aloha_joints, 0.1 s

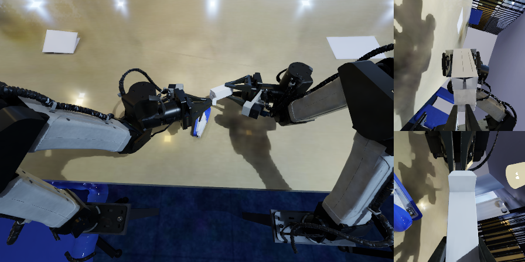R joints 10 124 50 72 -75 -72, 377 -80 125, 9 100 -1, 34 -2 94, 31. L joints -35 104 36 58 31 -101, 315 -15 143, 40 -90 -15, 31 -2 95, 9. Camera 38 -5 556, 41 4 -91, 4 -100 -2
[-0.614, 1.813, 0.622, 1.012, 0.536, -1.760, 0.10, 0.173, 2.165, 0.874, 1.255, -1.310, -1.256, 0.33]

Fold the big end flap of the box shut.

[-0.636, 1.776, 0.613, 1.015, 0.541, -1.764, 0.09, 0.136, 2.165, 0.875, 1.257, -1.297, -1.254, 0.21]
